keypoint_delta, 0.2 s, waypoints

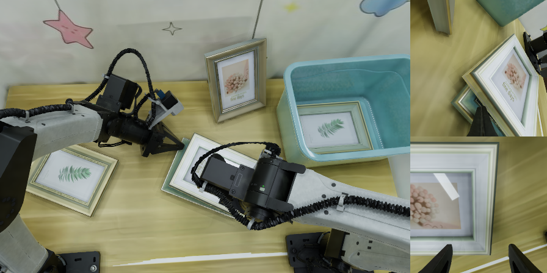R 115 635 71, 5 100 6, 91 -2 -41, 63. L -39 674 206, 86 48 -15, 23 -65 -72, 0. Camera 708, 4 95 32, 100 -4 0

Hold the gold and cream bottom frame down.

R500500500496500502504500498 L496518496497510504495509505
